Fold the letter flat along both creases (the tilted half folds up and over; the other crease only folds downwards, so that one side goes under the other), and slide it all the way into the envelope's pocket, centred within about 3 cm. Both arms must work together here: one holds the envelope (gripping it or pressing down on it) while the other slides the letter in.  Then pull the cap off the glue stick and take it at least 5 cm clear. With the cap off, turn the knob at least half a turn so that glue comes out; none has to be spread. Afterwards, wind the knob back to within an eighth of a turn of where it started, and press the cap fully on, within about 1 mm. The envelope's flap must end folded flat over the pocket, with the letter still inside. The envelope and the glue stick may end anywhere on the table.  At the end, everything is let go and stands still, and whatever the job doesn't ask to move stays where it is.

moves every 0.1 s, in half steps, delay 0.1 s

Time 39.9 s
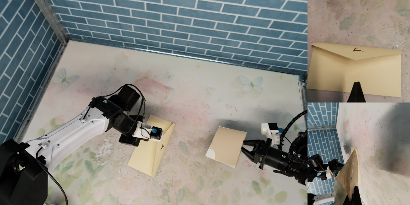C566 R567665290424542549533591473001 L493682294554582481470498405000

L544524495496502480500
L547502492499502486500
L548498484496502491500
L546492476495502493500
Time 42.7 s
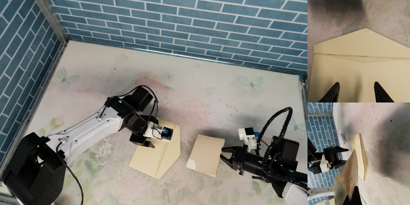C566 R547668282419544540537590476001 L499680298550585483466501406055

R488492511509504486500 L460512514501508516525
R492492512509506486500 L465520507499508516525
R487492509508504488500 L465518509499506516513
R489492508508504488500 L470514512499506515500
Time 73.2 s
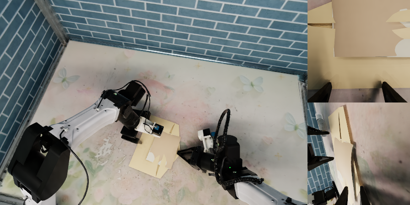C566 R522687284422554533550584481022 L489688304539591485462501407080

R483492506496496503507 L498520490
R484500503 L496520491
R486510501 L498520490
R488514500 L498520490
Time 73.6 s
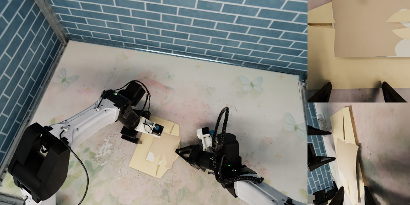C566 R521686285422554532551584481029 L489688304539591485462501407080

R488514500499496504500 L498520490
R488514500499498504500 L496520491
R489514498 L498520490
R491514496 L498520490
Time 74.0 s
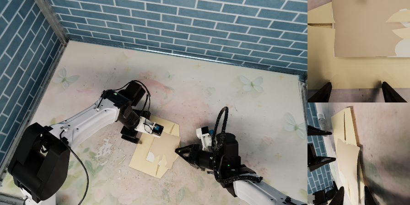C566 R520686285422553532550584482029 L489688304539591485462501407080

R493514495496498503500 L498520490
R493514495496498503500 L498520490
R493514495 L496520491
R493514495496498503500 L498520490
R493514495496498503500 L498520490
R493514495496498503500 L498520490
R493514495495498503500 L498520490
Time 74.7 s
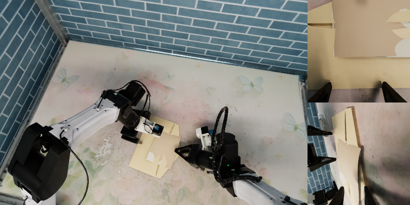C566 R520686286421553532550585482029 L489688304539591485462501407080

R495514493495498503500 L496520491
R495514493495498503500 L496520491
R495514493494500501500 L498520490
R495514493494500501500 L498520490
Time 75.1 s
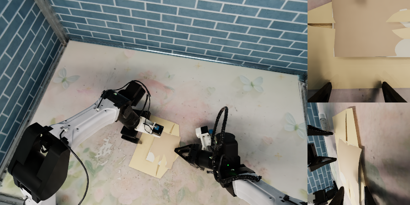C566 R520686286421552532550585483029 L489688304539591485462501407080

R483514497494500501500 L498520490
R470514502494498501500 L496520491
R458514506494498501500 L498520490
R455514509494500501500 L498520490
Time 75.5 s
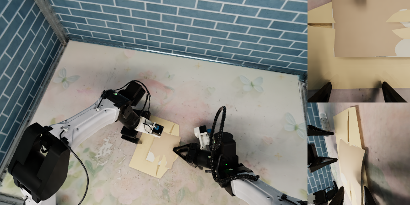C566 R518686286421552532549585483029 L489688304539591485462501407080

R457514509492500502500 L498520490
R457516509492502502500 L498520490
R457516511492502502500 L498520490
R457516509494502501500 L498520490
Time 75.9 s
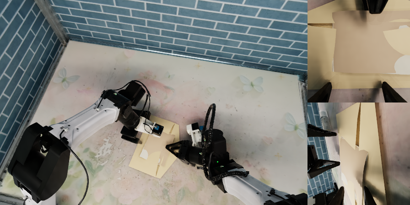C566 R510686289420552531549585484029 L489688304539591485462501407080

R457516509494500499500 L496520491
R457516509492500500500 L498520490
R466516505492500502500 L498520490
R477516496492500502500 L498520490
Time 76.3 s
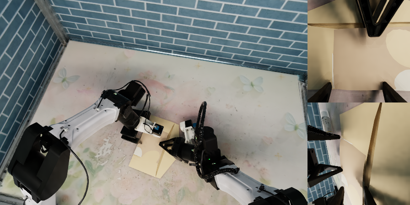C566 R506686292421552532550585483029 L489688304538591485462501407080

R478514494494498501500 L498520488
R478514494 L498520488
R490502490 L498520488
R503488485 L498520488
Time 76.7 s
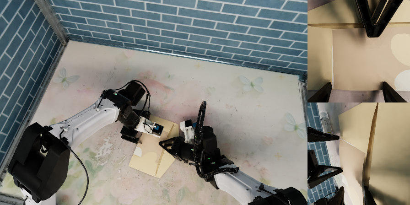C566 R506686292421552532549585482029 L489688304538591485462501407080

R524484477 L498520488
R545482469 L498520488
R558478462498498498500 L498520488
R562474463500500498500 L498520488
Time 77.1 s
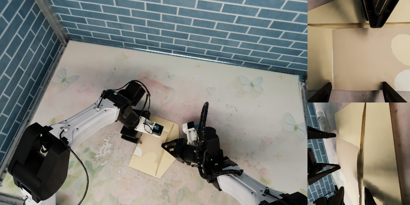C566 R510686289423555531551583479029 L489688304538591485462501407080

R537474462501504485500 L498520488
R515476464501510475500 L498520488
R500480471503516465500 L498520488
R497486474500520459500 L498520488
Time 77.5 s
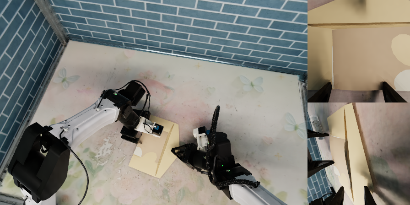C566 R517684284433565535560576475029 L489688304538591485462501407080

R504496477498528458506 L498520488
R511498482495532456506 L498520488
R510492488497536456505 L498520488
R509486494499536455500 L498520488
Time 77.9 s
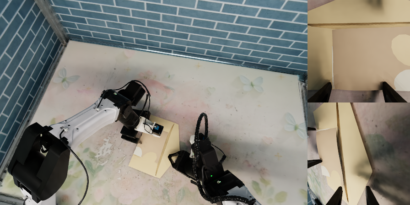C566 R516687278455581537575557466035 L489688304538591485462501407080

R506476499503538456500 L498520488
R510476500504538458500 L498520488
R511478496503540456500 L498520488
R513484493502540457500 L498520488
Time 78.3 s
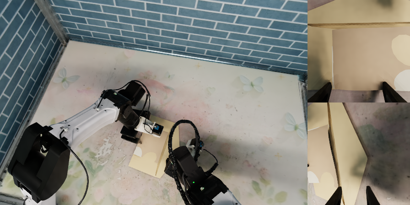C566 R515685276477588541581541458035 L489688304538591485462501407080

R514494489499540453505 L498520488
R519500484498540451505 L498520488
R521504484500538457500 L498520488
R523504483500534461500 L498520488
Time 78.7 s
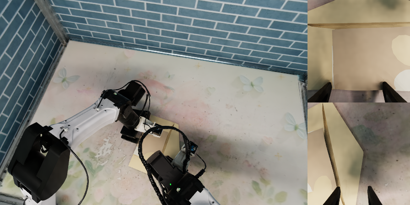C566 R513684273507591542581519445040 L489688304538591485462501407080

R523514491501526475500 L498520488
R520522498503520485500 L498520488
R515526501503514493500 L498520488
R507526503504510497500 L498520488
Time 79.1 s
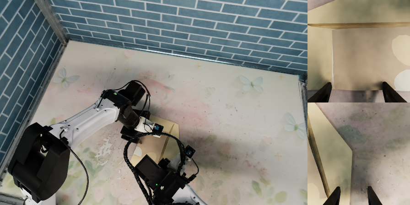C566 R516687272521589540578510438040 L489688304538591485462501407080

R502526502504506499500 L498520488
R500518502504506501500 L498520488
R502520502 L498520488
R502522500 L498520488
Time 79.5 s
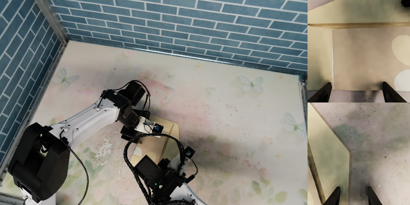C566 R516689273522589540577510437040 L489688304538591485462501407080

R502526500 L498520488
R504532497 L498520488
R504532497 L498520488
R503532495 L498520488
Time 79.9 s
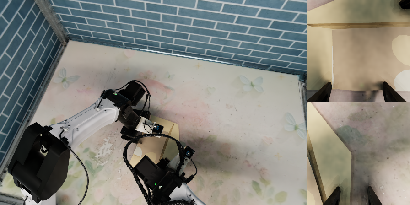C566 R515689273522588543577511438040 L489688304538591485462501407080

R505532493496504501500 L498520488
R505532493494504501500 L498520488
R504532491495504503500 L498520488
R504532491495504503500 L498520488
R502532489495504503500 L498520488
R502532489494504501500 L498520488
R500530492495504503500 L498494488
R499528496495504503500 L498466488
R498526498494504501500 L500464490
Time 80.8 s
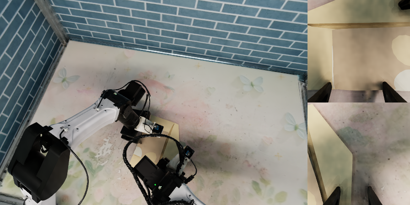C566 R515689274522587543577511438040 L489688303538591484462500407080

R494524499495504503500 L501464494
R492524502495504503500 L512472508498500490500
R490522502495504503500 L520478518494498483500
R487520505495504505500 L533480530490496471500
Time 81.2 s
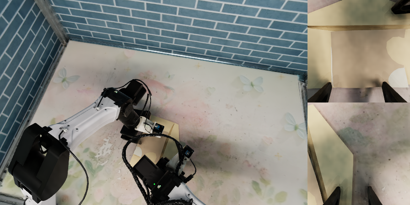C566 R515689274523587543577510438040 L490686303537591483462498408080

R485518505495504505500 L542482538489496464500
R485516505495504505500 L535490532491496467500
R485514505495504507500 L529494521494498473500
R485512505495504507500 L523500512498500480500
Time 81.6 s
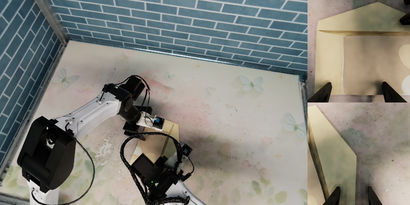C566 R514689275524587543577509437040 L493688307547586479464497407080

R483510506495504507500 L518510507499500486500
R481510508495504507500 L511522504498500490500
R483508507495504507500 L504532501
R482508510495504507500 L500530498
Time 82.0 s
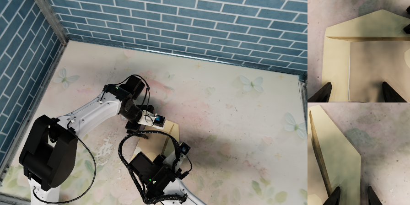C566 R513689276524587543578509437040 L496688309553583480464500407080

R478506513495504507500 L495528497
R475506515495504507500 L495528495
R473506516495504507500 L495528495
R469506520498504509500 L493528495
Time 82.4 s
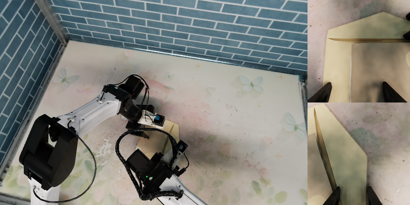C566 R511690278525587542578507437040 L496688309555581479464500407080

R462506526500504512500 L493528495
R461504528503504514500 L493528495
R459504529506504517500 L493528495
R459504529506504519500 L493528493
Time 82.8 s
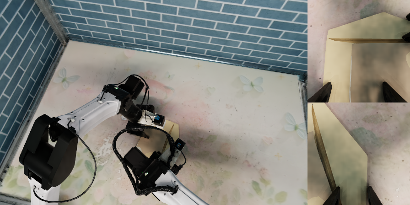C566 R511690278529588538578501437040 L496688309555581480464501407080

R459504529508504521500 L493528493497500505500
R459498529508504521500 L493528493497500505500
R459494529508504521500 L493528493497500507500
R459484529508504521500 L491528496497500507500
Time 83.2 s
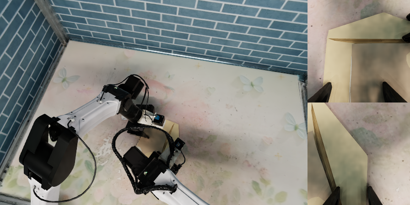C566 R511690278530588538578501437040 L496688309555581480465501406080

R459476529508504521500 L491528496497500507500
R457470529511504522500 L491528496497500507500
R457464529511504522500 L491528496497500507500
R457460531513504522500 L491528496497500507500
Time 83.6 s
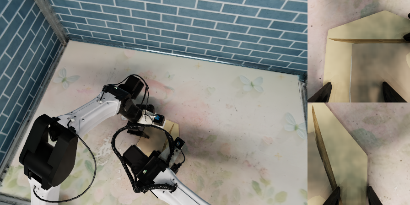C566 R511689278530588536578499437040 L496688309555581480465501406080

R458456533513504522500 L491528496497500507500
R458454533513504522500 L491528496497500507500
R460450533513504524500 L491528496497500507500
R461448530513504524500 L491528496497500507500
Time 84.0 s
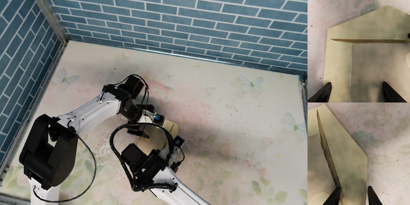C566 R511686278531588536578498437040 L496688309555581480465501406080

R465444527515504524500 L491528496497500507500
R466442525515504524500 L491528496497500507500
R470442522515504522500 L491528496497500507500
R479454516515504524500 L491528496497500507500
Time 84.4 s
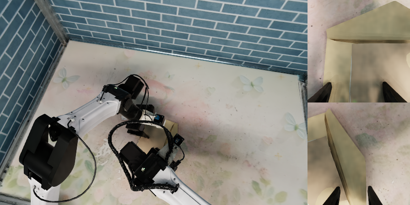C566 R508682280527588538578503437040 L496688309555581480465501406080

R493466504515504522500 L491528496497500507500
R508474490518504529500 L491528496497500507500
R517482482521504533500 L491528496497500507500
R515482485523504534500 L491528496497500507500
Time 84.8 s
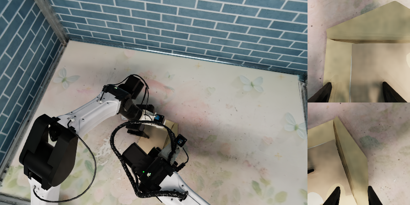C566 R510679279522588543577511437040 L496688309555581480465501406080

R496480499520502531500 L491528496497500507500
R487480507518502531500 L491528496497500507500
R489486506516502529500 L491528496497500507500
R496488499516502527500 L491528496497500507500
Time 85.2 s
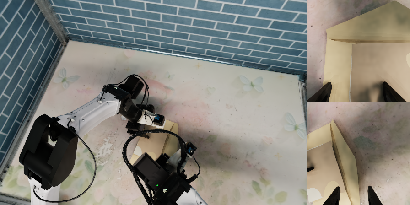C566 R513679276515585550576523439040 L496688309555581480465501406080

R498484498516502527500 L491528496497500507500
R496482501516502527500 L491528496497500507500
R496482501516502527500 L491528496497500507500
R493484504511502524500 L491528496497500507500
